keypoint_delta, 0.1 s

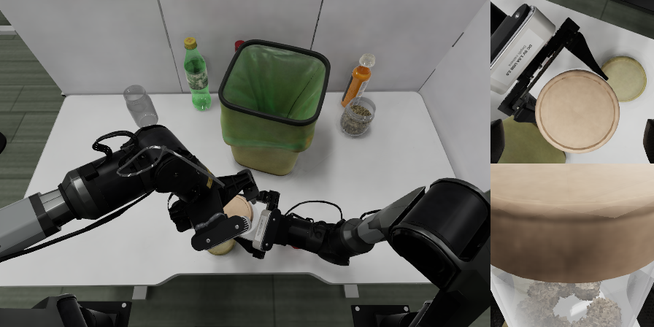R -21 622 226, -88 31 37, 27 -31 91, 83. L -40 500 193, 27 96 7, -90 28 -33, 99. Camera 722, -1 86 50, 100 1 0

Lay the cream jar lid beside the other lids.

R500500500511488537489513463 L508530506489500493500506496
